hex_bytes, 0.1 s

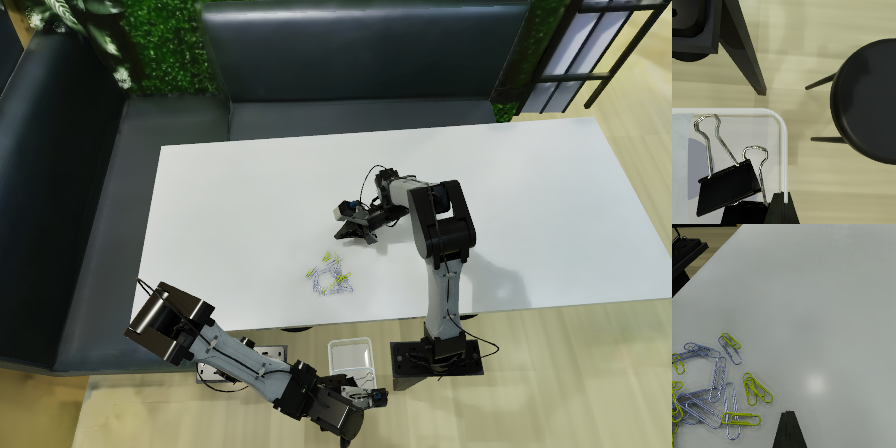R -11 921 444, -86 44 -25, -25 7 97, 0. L 15 939 41, 46 89 0, 8 -4 -100, 2. Camera 965, -2 89 46, 100 2 0

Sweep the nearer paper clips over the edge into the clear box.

7DF7FF8328138037F8FFF7E1801838800800800FFF
